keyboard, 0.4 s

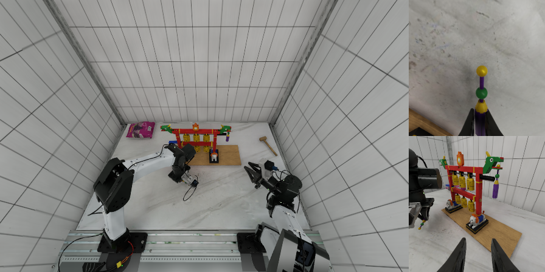R 203 609 323, -67 4 74, 74 1 67, 30. L -132 755 326, -2 100 -2, -58 -3 -81, 14. Camera 794, -1 77 64, 100 1 0

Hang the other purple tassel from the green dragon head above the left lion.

L> r1 x14
